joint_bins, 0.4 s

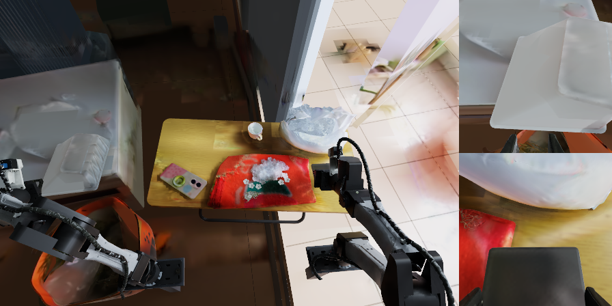R joints -1 55 21 -12 0 1, 275 -315 78, 71 -2 -71, -3 -100 -1, 84. L joints 66 104 80 -34 43 47, 283 662 161, 78 7 -62, 10 -100 1, 26. Camera -141 48 968, 51 -2 -86, -8 -100 -2

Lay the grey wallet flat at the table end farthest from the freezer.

88 131 112 146 112 115 165 128 127 128 129 129 128 72
